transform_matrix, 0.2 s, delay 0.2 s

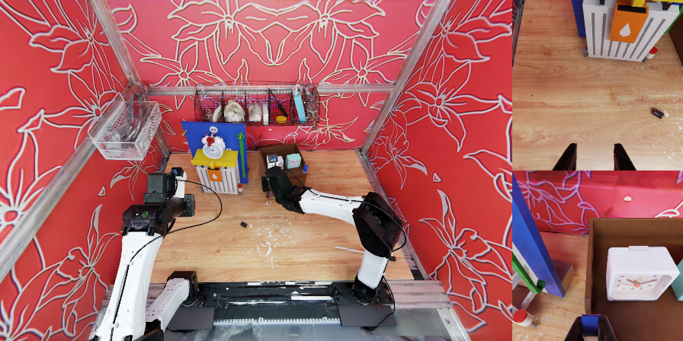R 420 8 192, 90 19 -39, 20 -98 -1, 13. L 230 301 270, 65 0 -76, 0 -100 1, 29. Camera -153 63 862, 66 0 -75, -1 -100 -1
right matrix: 0.389 0.202 0.899 0.420 0.070 -0.979 0.190 0.008 0.919 -0.011 -0.395 0.192; gripper: 0.013
left matrix: 0.763 0.000 0.647 0.230 0.004 -1.000 -0.005 0.301 0.647 0.006 -0.763 0.270; gripper: 0.029

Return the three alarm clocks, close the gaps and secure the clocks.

right matrix: 0.405 0.192 0.894 0.424 0.081 -0.981 0.174 0.008 0.911 0.002 -0.413 0.180; gripper: 0.000
left matrix: 0.763 -0.001 0.646 0.230 0.003 -1.000 -0.005 0.301 0.646 0.006 -0.763 0.269; gripper: 0.030
